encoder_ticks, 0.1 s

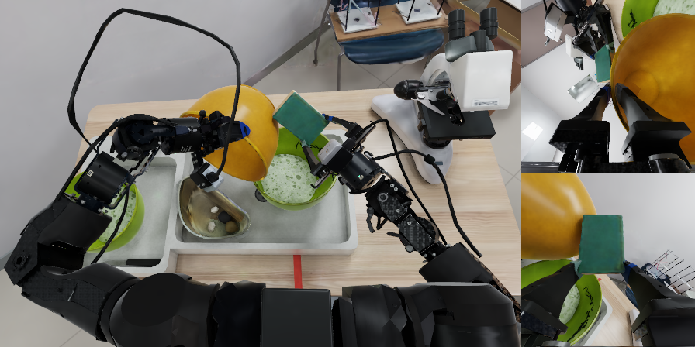R joints 13 34 -33 96 3 3 14, 376 -33 274, 78 63 -1, 54 -66 52, 55. L joints -61 -66 52 102 54 -12 -51, 333 96 339, 38 -76 -53, 20 62 -76, 5. Camera -4 10 864, 43 9 -90, 2 -100 -9
2199,2439,1672,3140,2079,2087,2203,55,1358,1300,2638,3208,2658,1912,1473,5

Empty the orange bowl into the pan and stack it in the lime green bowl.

2109,2466,1661,3271,2031,2028,2148,13,1360,1301,2636,3207,2655,1917,1477,0
